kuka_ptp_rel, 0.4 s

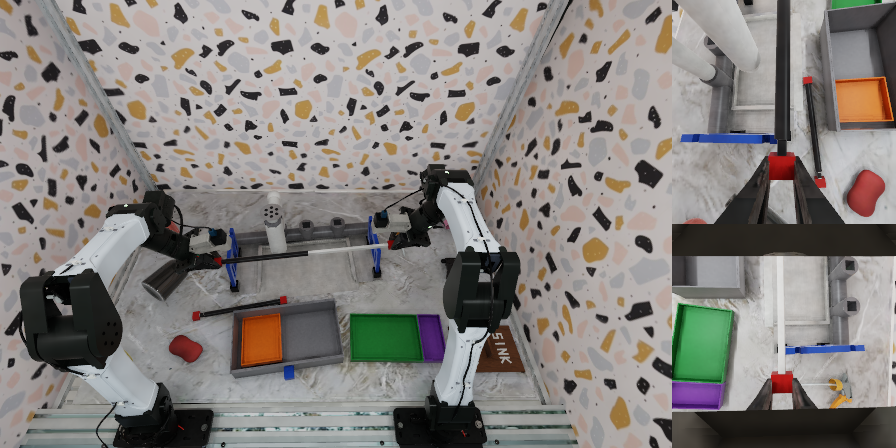R joints -1 115 109 -82 -28 -97, 390 -228 179, 4 47 -88, 99 10 10, 22. L joints 5 100 80 -64 35 88, 345 233 158, 14 -56 -81, -99 -10 -10, 22. Camera -128 -58 873, 64 -2 -77, -1 -100 1

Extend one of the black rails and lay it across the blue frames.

R: PTP_REL {A1 0.78, A2 4.90, A3 6.14, A4 -0.82, A5 -0.25, A6 0.70}
R: GRIP(0.0)
L: PTP_REL {A1 -0.53, A2 4.59, A3 4.42, A4 0.46, A5 -0.05, A6 -0.69}
L: GRIP(0.0)
